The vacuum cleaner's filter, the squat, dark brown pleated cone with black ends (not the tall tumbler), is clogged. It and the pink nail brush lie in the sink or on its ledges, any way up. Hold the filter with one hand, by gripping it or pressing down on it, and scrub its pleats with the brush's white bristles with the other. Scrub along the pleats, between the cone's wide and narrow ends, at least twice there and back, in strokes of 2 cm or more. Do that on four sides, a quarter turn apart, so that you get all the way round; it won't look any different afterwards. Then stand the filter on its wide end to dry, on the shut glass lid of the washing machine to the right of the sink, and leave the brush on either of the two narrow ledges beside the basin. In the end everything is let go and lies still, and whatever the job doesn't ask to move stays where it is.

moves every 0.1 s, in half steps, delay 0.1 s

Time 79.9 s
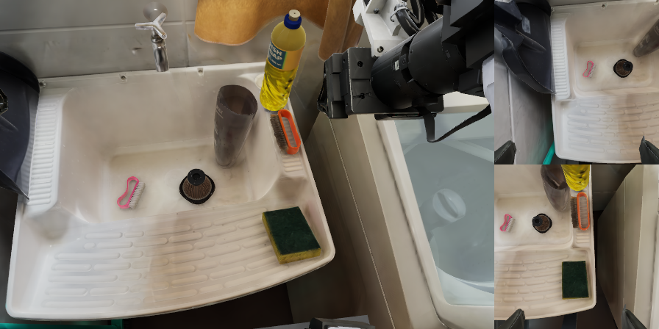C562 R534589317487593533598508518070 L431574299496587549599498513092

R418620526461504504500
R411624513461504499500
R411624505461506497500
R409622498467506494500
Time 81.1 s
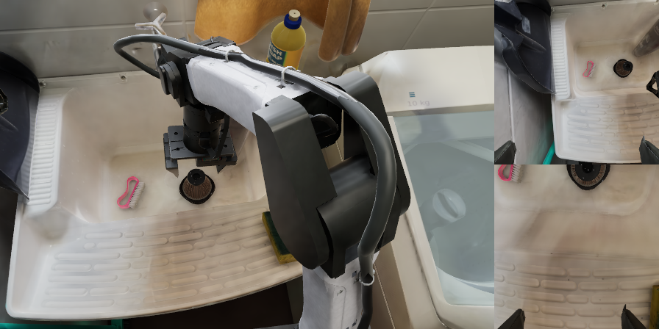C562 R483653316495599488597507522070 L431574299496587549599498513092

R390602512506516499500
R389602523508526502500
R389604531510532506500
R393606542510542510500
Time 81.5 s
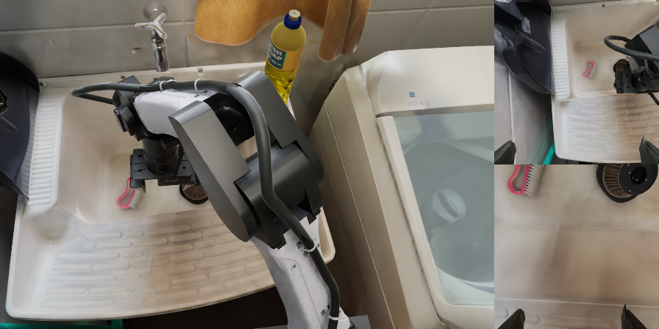C562 R465673319493599492599509514070 L431574299496587549599498513092

R396608547511548515500
R406600544507548517500
R415592537504546516500
R425576526503540517500
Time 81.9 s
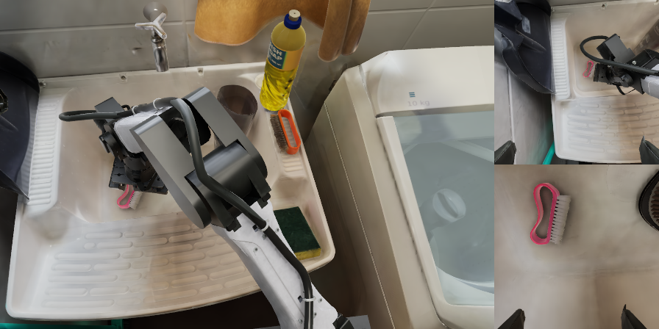C562 R454690325486599498599514495070 L431574299496587549599498513092

R434564521502536515500
R446544514501528513500
R454532512500522512500
R464516509500514509500
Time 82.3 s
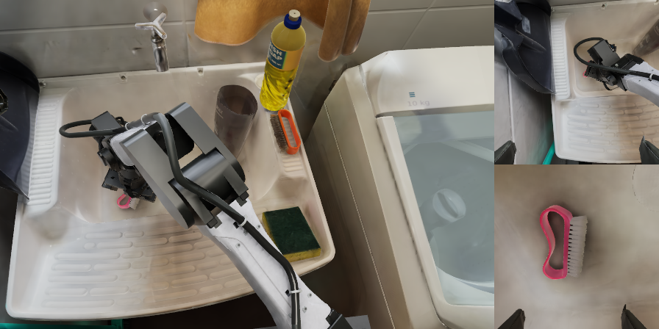C562 R447700327481598502596519481070 L431574299496587549599498513092

R470504508502508508500
R473498506502504508500
R475498505501502506500
R478498501
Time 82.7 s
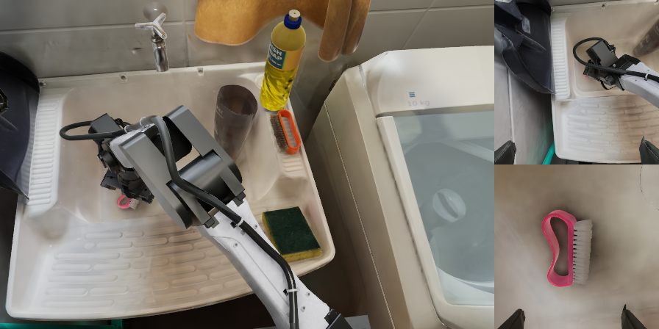C562 R446701328480598503596520478070 L431574299496587549599498513092

R479498503
R482500501
R489500501
R496502500
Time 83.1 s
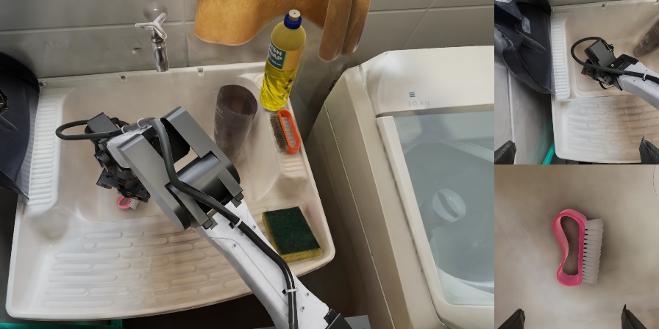C562 R444700328478598503595522478070 L431574299496587549599498513092

hold
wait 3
R497516499502500499494
R495532498501502497494
R493552495
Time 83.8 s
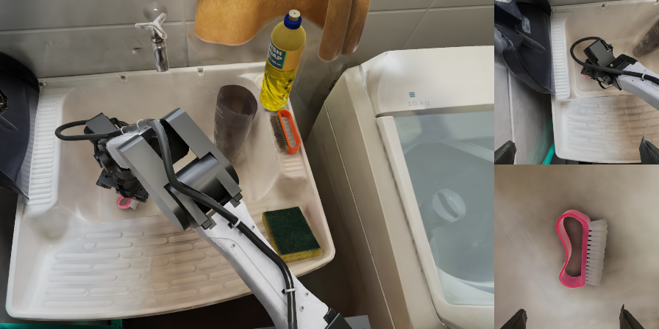C562 R443702328478597503595523478065 L431574299496587549599498513092

R492564491502502495500
R493560492502502495500
R494550497503502494500
R496532505504502495500
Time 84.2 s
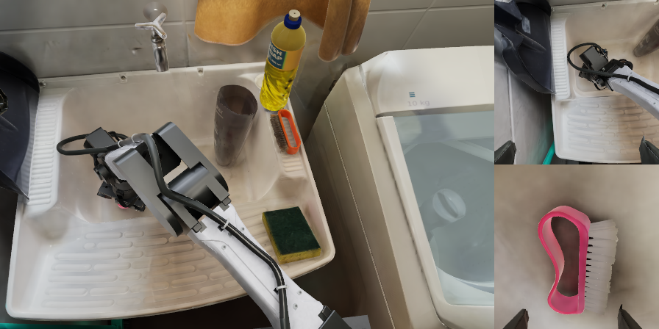C562 R441713326479598501595521478065 L431574299496587549599498513092

R499522507504502495500
R502510508504502495500
R506504506504502495500
R507502505504502495500
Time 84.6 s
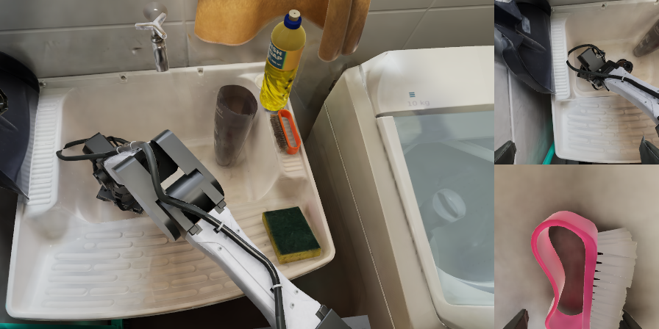C562 R440716326479598502595521477065 L431574299496587549599498513092

R509500504
R508500502
R508500502
R507500501
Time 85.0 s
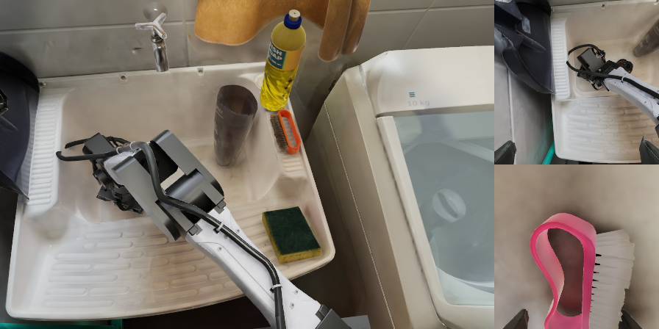C562 R440716327480598503595520477065 L431574299496587549599498513092

R505500502
R504500500
hold
hold
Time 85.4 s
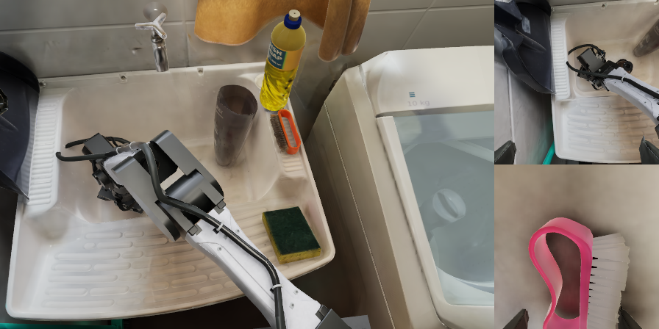C562 R440716327481598505595519477065 L431574299496587549599498513092

hold
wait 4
R502500496497500499460
R502500496497500499460
R500498500498500501460
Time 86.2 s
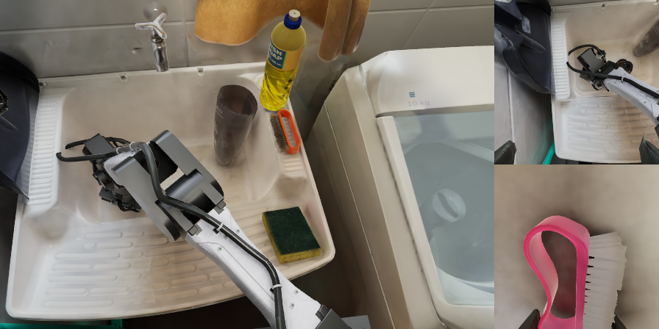C562 R441716327481598504595519477047 L431574299496587549599498513092

R500498500500500500460
R500498500500500500460
hold
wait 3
R498476501 L504508507499490489460
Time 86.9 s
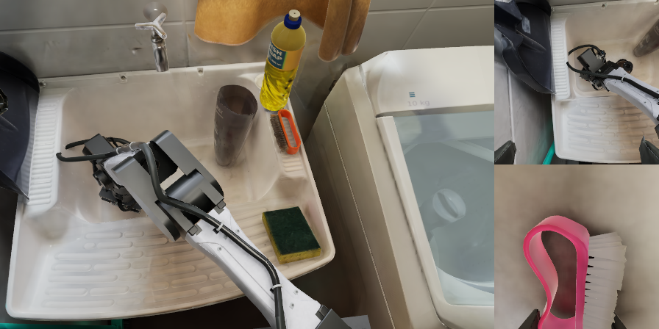C562 R441716327482598504595519477047 L431574299496587549599498513092

R498454501 L510514513495480480460
R498426508504500502490 L516526523492466465474
R489400522508500507490 L524532530491454455492
R496390553526500517490 L532536532486444446500
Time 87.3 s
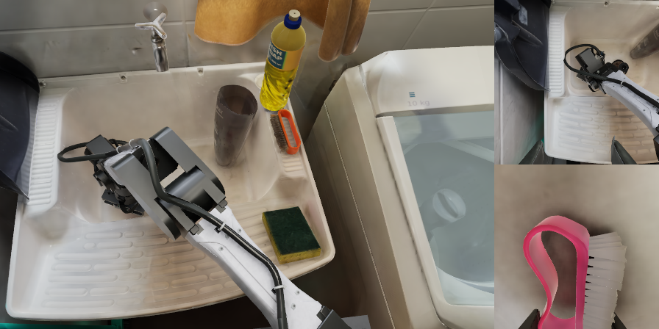C562 R444712324484599501596515476047 L432578302500589545596487526045

R512394574542500525490 L538538534484436443500
R533402571550502520490 L540538535480430440500
R553408565552502510490 L542536534478428441500
R540400546560502501490 L541534532475424443500
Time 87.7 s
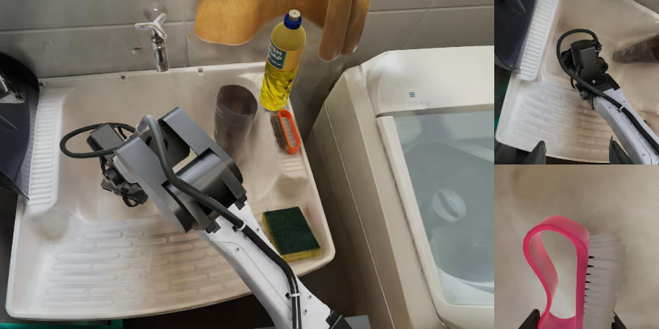C562 R446698332471593524592534481047 L436586308512593535576469557045

R521388534568502494490 L542534529473424444500
R503364514576506489490 L544532528470422448500
R487348493583508488490 L544530528467422450500
R488336479584510494490 L545532527464422452500
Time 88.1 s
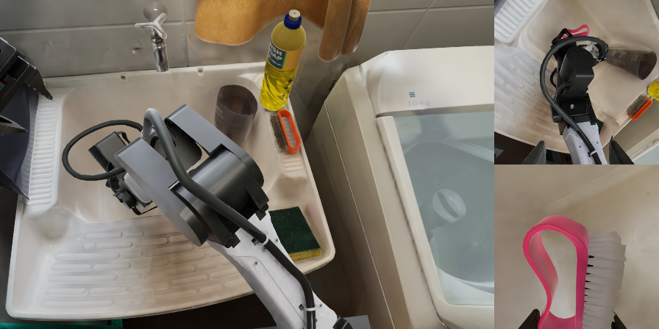C562 R447681332471578555592539494047 L442593312524594526541466585045

R501332477581514500490 L543534527461422455500
R524336473572512510490 L543530524459424459500
R533338470567506517490 L544530521457424460500
R543356466556502519490 L540528521457428465500
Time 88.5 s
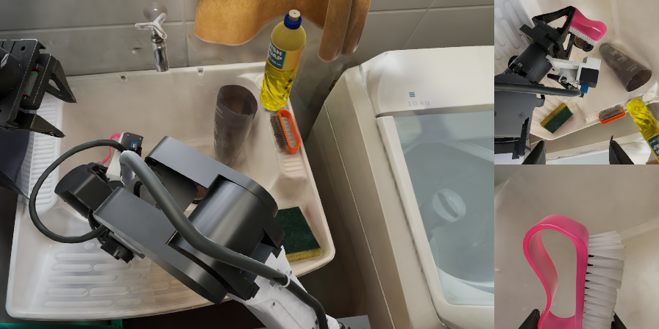C562 R445656326465546581586549510047 L447601316534593516501483599045

R545376466547500515490 L539522520459432468500
R540402468535498510490 L533518518465442474500
R535418473529498507490 L529512516469450478500
R524436482524498505490 L523506512477462483500
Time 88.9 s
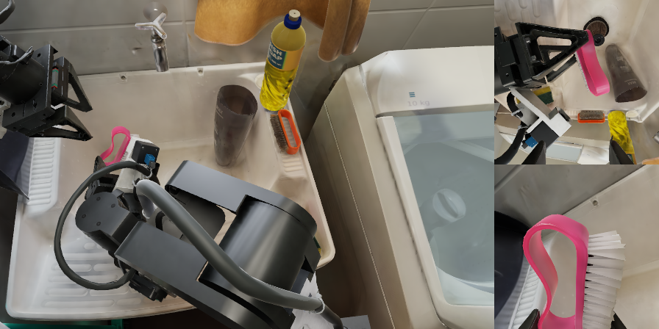C562 R452639320459524588580556522047 L451606318542590509471504596045

R517448486518500504490 L520502512483472487500
R508466493512500500490 L515498510490482490500
R503472498509500500490 L511494507494490494500
R498474501507502501490 L508494507497494495500
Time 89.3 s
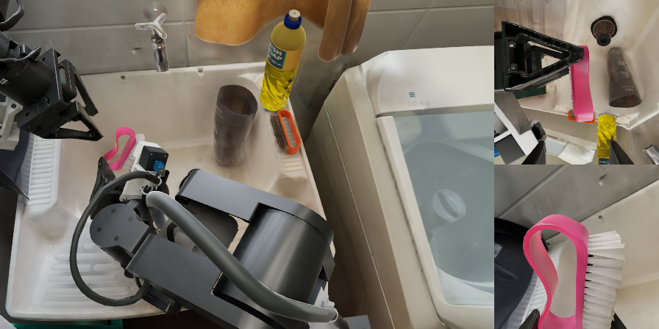C562 R454635318458519589580555526047 L452607319545589507461513591045

R499476503506502503490 L508492507
R498476504506502503490 L508492507
R497478502506500503490 L508492507
R497482502 L506492506
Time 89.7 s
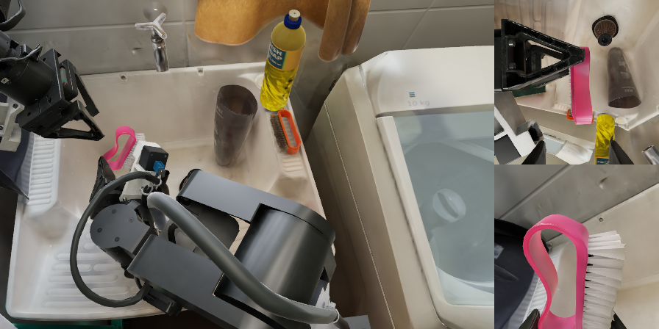C562 R454634318459518589579555526047 L453607319546589506460514591045

R498488501 L505494504
R498492501 L501496502
R498496501
hold
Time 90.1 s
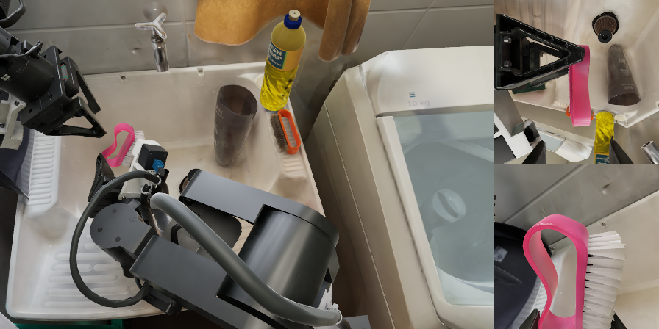C562 R454632319458516590579555527047 L453606319546588507460514590045

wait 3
L505516502499504498500
L512532500496508498500
L521554500493514495500
L528572496489518493500
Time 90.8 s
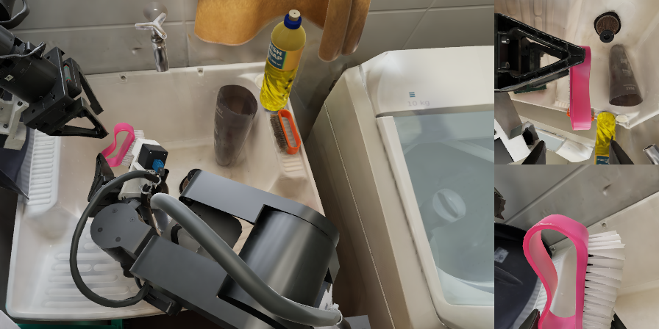C562 R454632319458516590579555527047 L455609320548588504461517591045

L527574494490518490500
L524566493491518492500
L517548493496514493500
L515536494497512495500
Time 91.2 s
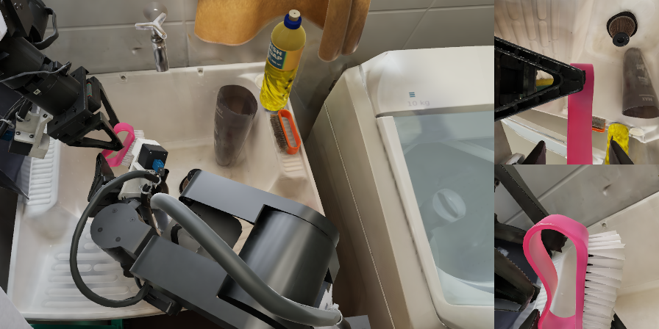C562 R454632319458516590579555527047 L458618320551586496469523592045

L509526492498510497500
L505520493499508498500
L502514492
L502512492
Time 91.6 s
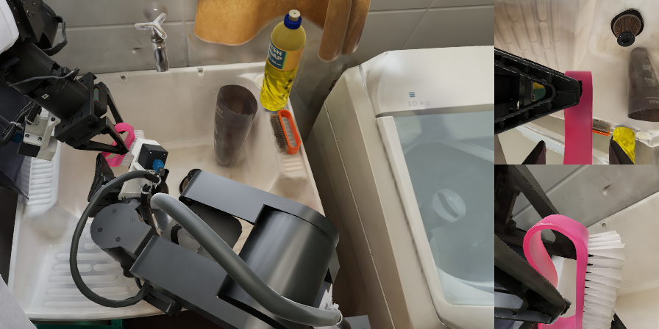C562 R454632319458516590579555527047 L459620320552585494471524593045

L502512492
L502512492
L502510495
L501506497
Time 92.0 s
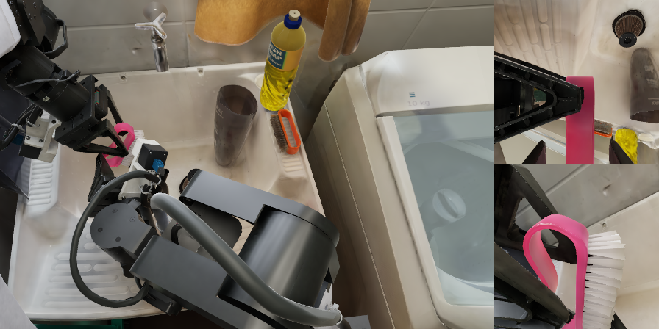C562 R454632319458516590579555527047 L459621320552585493473525593045

hold
hold
L500500500500500500460
L500500500500500500460
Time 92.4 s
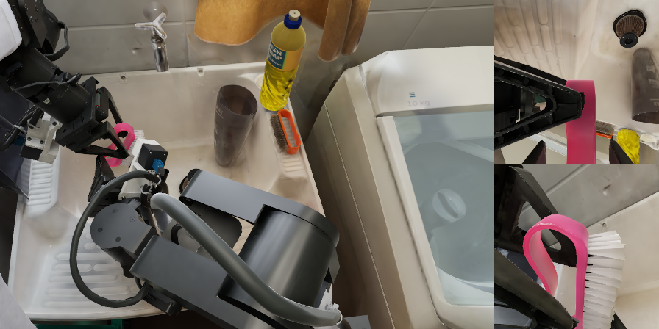C562 R454632319459516590579555527047 L459622320552585493473523593022

L500498500499498498479
L499498498499498498479
L499500498500500500479
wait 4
R500500500500500500527
R500500500500500500527
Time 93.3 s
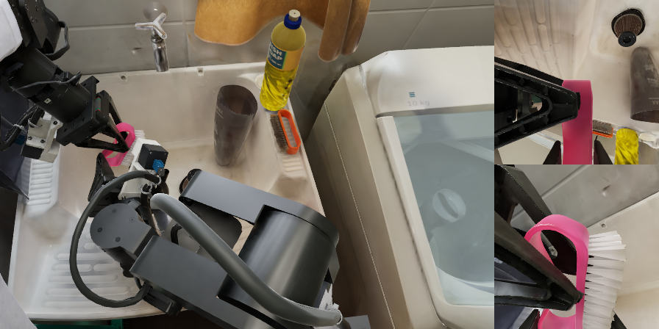C562 R454632319459516590579555527050 L460622320552585493473524593022

R500500500500500500523
L499496503
L499496503
L499496503
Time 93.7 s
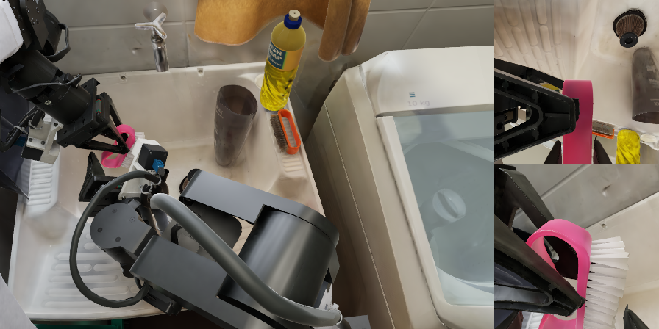C562 R454632319459516590579555527073 L460622319552585493474524593021

L499496503
L499496503
L499496503
R506496478 L499496503
R514492455 L499496503
R529490433499500498500 L499496503
R549488429498506497500 L499496503
R570508461496514484500 L499496503
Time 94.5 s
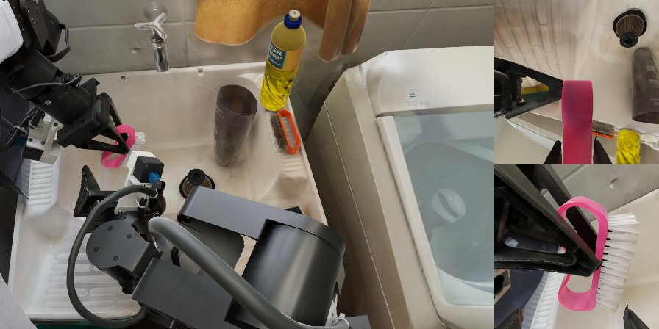C562 R454631309455516588578554530073 L460622319552585493474524593021

R585532491493520472500 L499496503
R601558533488524459500 L499496503
R609570558484526452500 L499496503
R623576571477528447500
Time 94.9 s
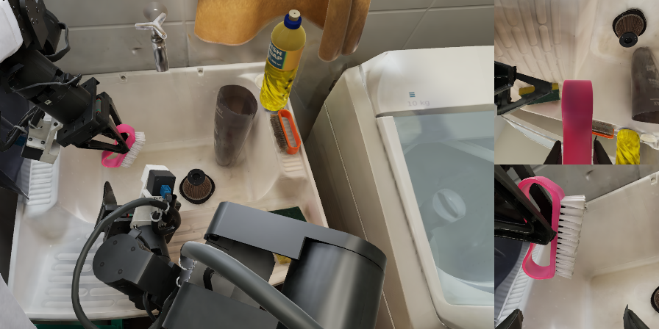C562 R467639312469531590591538518073 L460622320552585493474524593021

R625580563471524445500
R621574551465520451500
R617568544463518454500
R603566540458514462500
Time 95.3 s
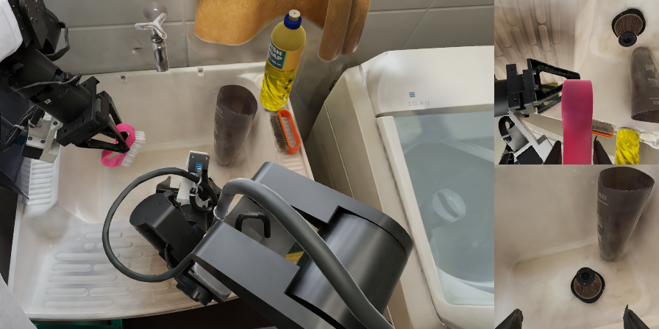C562 R491656320498557582600507498073 L460622320552585493474523594021

R591566538454512467500
R557570544453506474500
R533574546452502481500
R491574560458494491500
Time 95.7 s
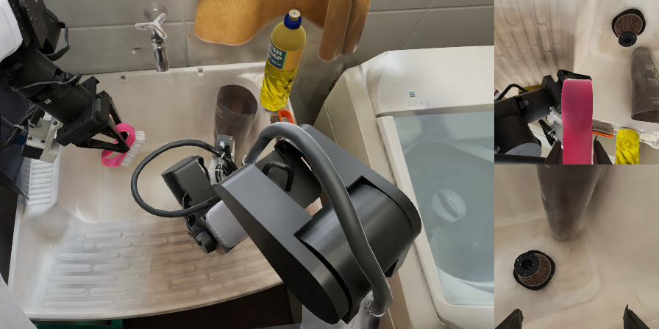C562 R504667327515575564599488490073 L460622320552585493474523594021

R465574573463490500500
R446584579464484505500
R441594579460482506500
R443588558452480509500
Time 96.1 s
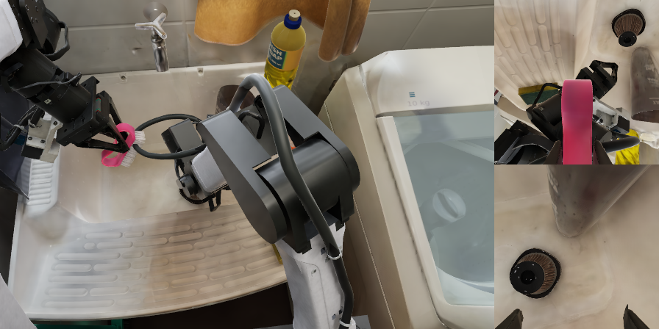C562 R496680341512587548599487497073 L460622320552585493474523594021

R447576537448478509500
R452548513449478511500
R456528500450480512500
R465512487454482512500
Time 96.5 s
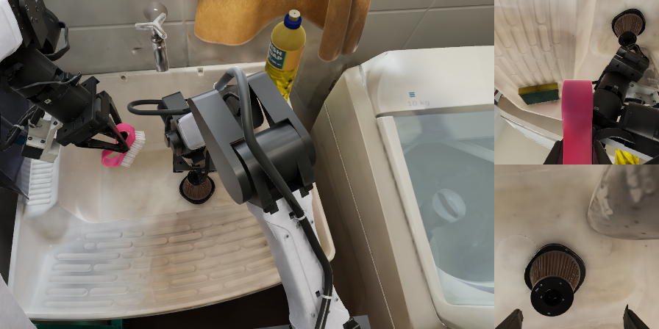C562 R488688344507598520599491510073 L460622320552585493474523594021

R471506484459484512500
R480506481465488511500
R488506484473492509500
R497510486482494505500
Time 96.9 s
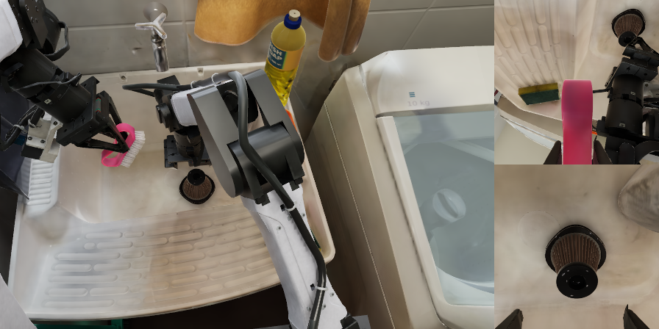C562 R483687342501600502599499517073 L460622320552585493474523594021

R504512491489496504500
R508512491492498502500
R511514491493500499500
R514514492495500498500
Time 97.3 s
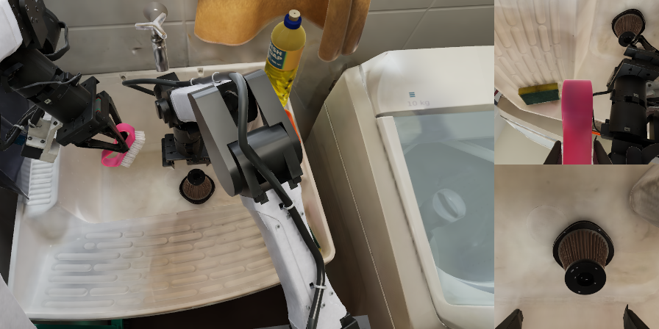C562 R482687342499600500598501518073 L460622320552585493474523594021

R514514492495500498500
R512512493
R508508493
R504504495
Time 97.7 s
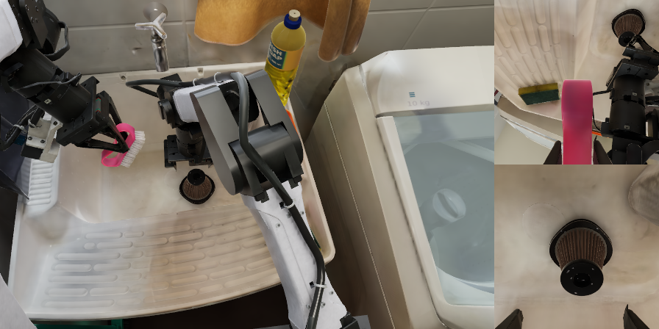C562 R483688342499600499598501518073 L460622320552585493474523594021

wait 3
R503514498
R505528497
R508548493
R509558495499500498500
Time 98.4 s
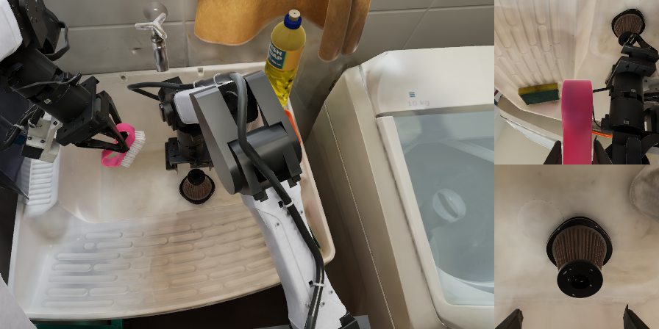C562 R484692341499600498598501518073 L460622320552585493474523594021

R509556492
R509548492
R504532500
R505522502
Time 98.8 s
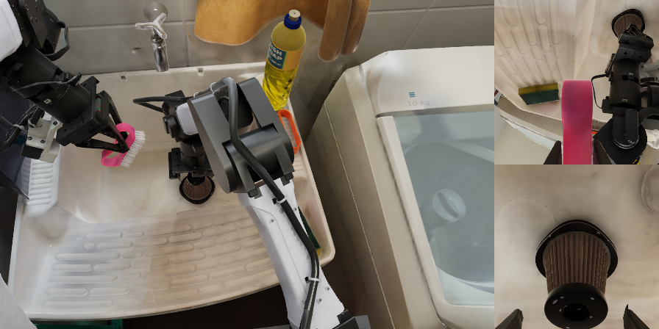C562 R485700340500600496598500518073 L460622320552585493474523594021

R504514502
R502508503
R500502504
R500500504
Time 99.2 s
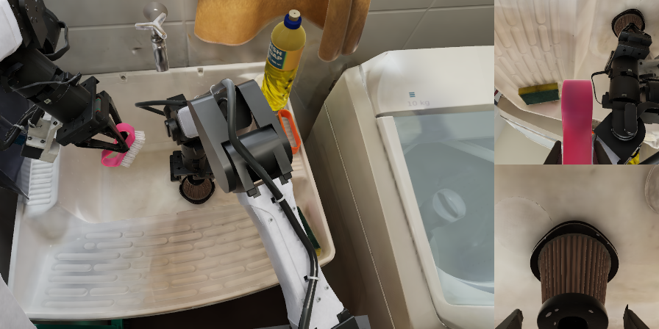C562 R486701340501600496598500518073 L460622320552585493474523594021

R500500504
hold
hold
R502500499499500498460
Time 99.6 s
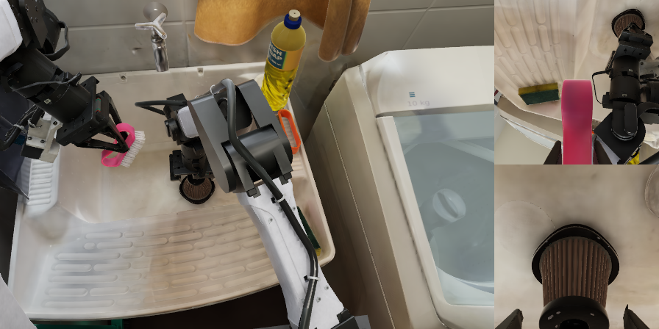C562 R485702340500600497598501518073 L460622320552585493474523594021

R501500497499500498460
R501500497500500500460
R499500498500500500460
R499500498500500500460
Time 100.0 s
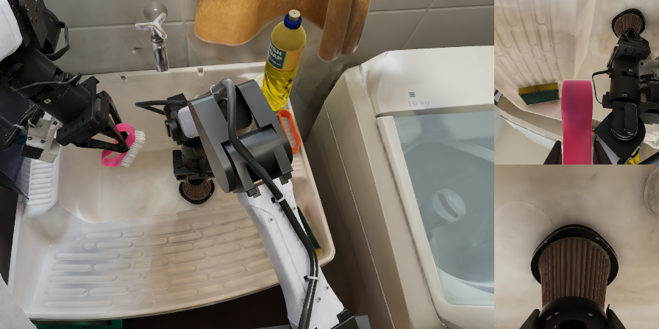C562 R485702340500600497598500518046 L460622320552585493474523594021

R499500498500500500460
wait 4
R499476498 L503496501510510497490
R499448498 L506492503519520494490
R502418495499492503490 L510484506535536492490
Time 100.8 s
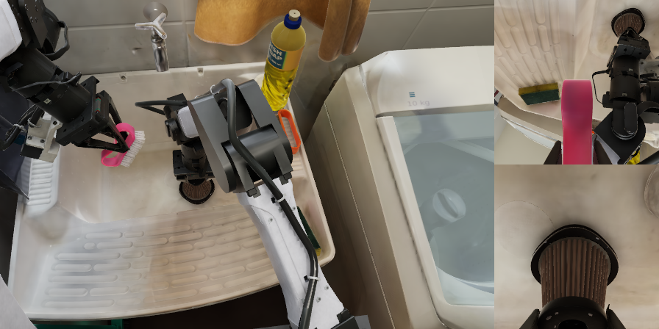C562 R486701339501600496598500518046 L460621320552585494476521595021

R500386500503486510490 L515482506545548491490
R501370502511464524490 L519480505555558487490
R507370492513444536490 L522482502559566487490
R516384475515430540490 L525484500562570488490
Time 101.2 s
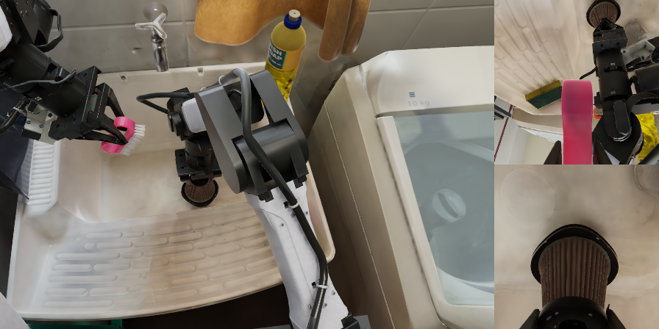C562 R489688335496600495595506531046 L461616321554584503501496600021

R515394466518422540490 L525484500566572490490
R507386480523420537490 L526482497567572492490
R501372502528422537490 L526482497568572494490
R496348534536426535490 L528482496569572496490
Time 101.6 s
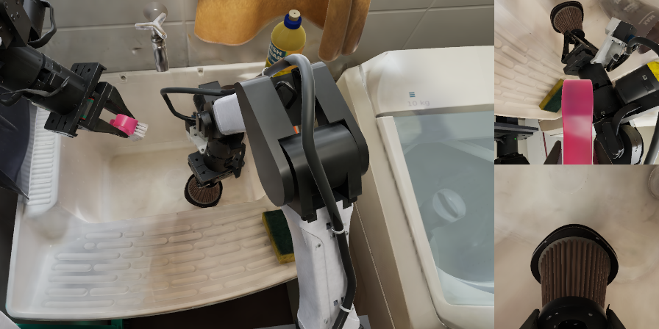C562 R494674330480598498577517562046 L463611321558580513532463587021

R500332548541430532490 L528482496570572497490
R500322557545434527490 L529482495571572499490
R497312568549438525490 L528480496572572501490
R497308559553436525490 L528482493570570502490
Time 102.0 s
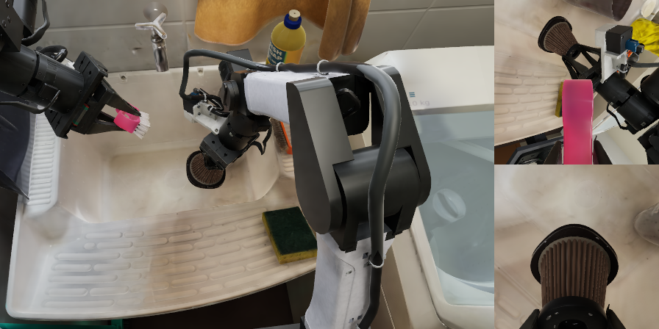C562 R497652335469595502552515584046 L465606321562575521557438553021

R500312541555434524490 L528482493570566502490
R500336509553430525490 L534490490561558502490
R497360490550428527490 L538496490551548501490
R490390462549422530490 L548506487532534500490
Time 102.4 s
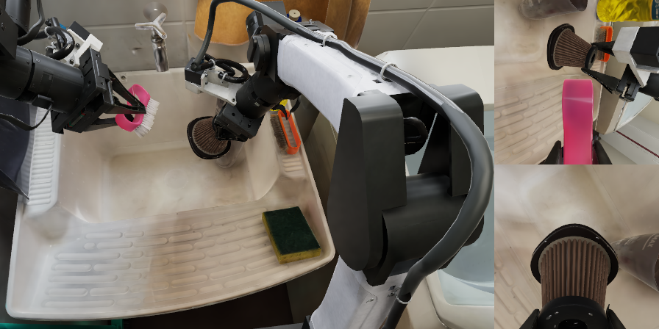C562 R500631338458590510524501597046 L469602321566570527569429513021

R484412443548416532490 L553516484518522499490
R480434424545418534490 L548520484507514496490
R479452418543422535490 L538520486500508496490
R479458427539432533490 L522520490497502495490
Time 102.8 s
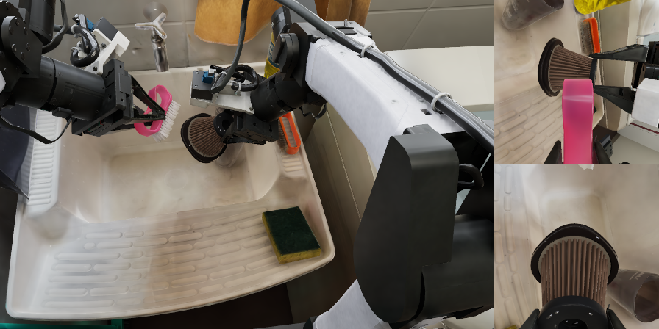C562 R499624328443582507487483598046 L476603319568568527571429499021

R480458436537442532490 L514518492495500496490
R482458453532456528490 L509516495495500496490
R486460462528468525490 L507514496495500496490
R487464477520480519490 L507514496
